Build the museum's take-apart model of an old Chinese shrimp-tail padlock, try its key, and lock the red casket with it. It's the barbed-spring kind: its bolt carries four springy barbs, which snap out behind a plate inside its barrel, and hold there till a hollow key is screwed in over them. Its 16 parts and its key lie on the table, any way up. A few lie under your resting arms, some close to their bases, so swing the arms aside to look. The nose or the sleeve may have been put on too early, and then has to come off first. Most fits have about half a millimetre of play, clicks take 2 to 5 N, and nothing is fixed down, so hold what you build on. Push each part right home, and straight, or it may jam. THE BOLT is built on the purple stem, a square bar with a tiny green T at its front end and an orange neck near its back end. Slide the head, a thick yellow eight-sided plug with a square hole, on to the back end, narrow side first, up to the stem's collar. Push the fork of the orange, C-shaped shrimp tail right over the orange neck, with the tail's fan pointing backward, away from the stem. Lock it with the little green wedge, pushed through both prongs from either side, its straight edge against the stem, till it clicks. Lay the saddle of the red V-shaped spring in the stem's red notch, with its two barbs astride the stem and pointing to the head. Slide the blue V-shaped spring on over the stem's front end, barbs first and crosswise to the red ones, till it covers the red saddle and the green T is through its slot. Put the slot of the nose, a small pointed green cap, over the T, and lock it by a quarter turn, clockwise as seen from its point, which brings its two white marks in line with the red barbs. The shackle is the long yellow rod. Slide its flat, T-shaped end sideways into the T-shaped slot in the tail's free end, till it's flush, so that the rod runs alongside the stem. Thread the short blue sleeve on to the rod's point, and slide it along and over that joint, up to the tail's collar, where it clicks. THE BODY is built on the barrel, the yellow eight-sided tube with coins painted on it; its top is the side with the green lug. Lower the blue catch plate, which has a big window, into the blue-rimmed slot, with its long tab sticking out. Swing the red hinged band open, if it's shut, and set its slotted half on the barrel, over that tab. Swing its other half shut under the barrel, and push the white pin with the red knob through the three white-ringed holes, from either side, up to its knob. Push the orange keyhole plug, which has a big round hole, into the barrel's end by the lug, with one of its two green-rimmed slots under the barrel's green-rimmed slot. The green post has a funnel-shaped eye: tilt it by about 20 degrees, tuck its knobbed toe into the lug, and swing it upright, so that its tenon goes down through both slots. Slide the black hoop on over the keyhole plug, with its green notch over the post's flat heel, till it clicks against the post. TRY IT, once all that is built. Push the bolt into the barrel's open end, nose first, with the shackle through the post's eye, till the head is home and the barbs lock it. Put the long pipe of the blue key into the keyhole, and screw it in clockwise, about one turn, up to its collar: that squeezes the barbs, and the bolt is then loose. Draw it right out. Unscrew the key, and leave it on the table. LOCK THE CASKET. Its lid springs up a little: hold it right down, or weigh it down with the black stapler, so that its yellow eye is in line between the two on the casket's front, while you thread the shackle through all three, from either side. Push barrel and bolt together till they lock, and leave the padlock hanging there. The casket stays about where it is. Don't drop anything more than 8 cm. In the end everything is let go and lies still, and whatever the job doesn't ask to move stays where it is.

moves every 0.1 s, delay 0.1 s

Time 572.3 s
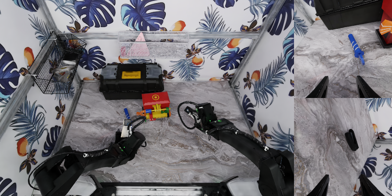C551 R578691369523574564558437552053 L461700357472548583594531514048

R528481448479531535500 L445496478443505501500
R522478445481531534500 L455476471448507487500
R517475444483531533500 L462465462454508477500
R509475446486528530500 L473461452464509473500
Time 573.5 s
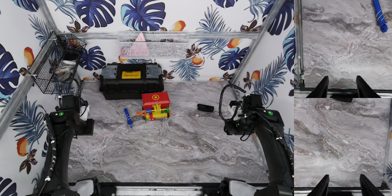C551 R597675343503595532600496501053 L427674343497594534600503502048

R494492494500501504500 L504497497
R495493495501500503500 L502497499
R497495497 L501497500
R498498498
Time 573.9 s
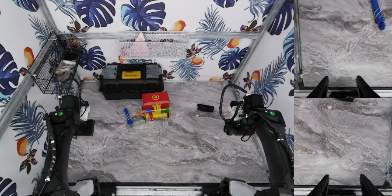C551 R596674342501594533600499500053 L428673342498594533600501501048

hold
hold
hold
hold
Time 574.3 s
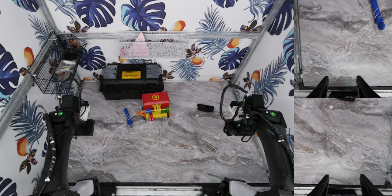C551 R596673341500594533600500500053 L428673342499594533600501501048

hold
hold
hold
hold
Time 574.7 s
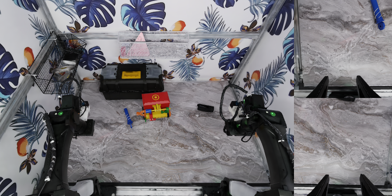C551 R596673341500594533600500500053 L428673342499595532600501501048

hold
hold
hold
hold
